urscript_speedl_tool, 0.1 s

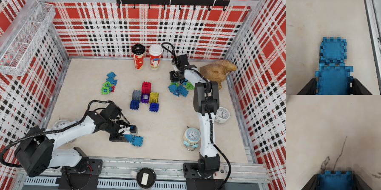R 213 928 746, -14 86 49, 97 2 25, 49. L -80 876 314, 57 82 -8, -13 0 -99, 48. Camera 942, 0 84 55, 100 0 0

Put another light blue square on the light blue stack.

speedl(in_tool([0.022, -0.003, -0.037, 0.00, 0.00, 0.00]), a=5) # right
rq_move(153) # right
speedl(in_tool([0.003, -0.003, -0.002, 0.01, 0.02, -0.01]), a=5) # left
rq_move(152) # left
